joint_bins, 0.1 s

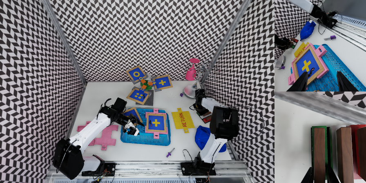R joints -10 110 72 -37 23 56, 381 -437 38, 15 -43 -89, -94 -35 1, 23. L joints -28 79 61 -52 57 105, 178 49 202, -24 -83 -51, -67 52 -54, 52. Camera -107 58 905, 63 1 -78, -1 -100 -1

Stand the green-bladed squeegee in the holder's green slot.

128 126 132 121 128 128 63 134 116 117 130 125 116 141
